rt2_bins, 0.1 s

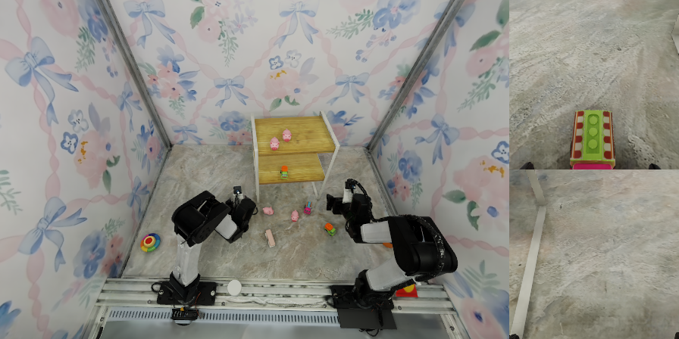R 377 -298 62, 89 4 -45, 3 -100 -3, 93. L 383 152 21, 90 15 -40, 16 -99 0, 67. Camera -127 61 869, 63 2 -78, 2 -100 -1

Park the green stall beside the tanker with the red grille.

0 128 128 128 128 128 128 0 128 128 128 128 128 128 85
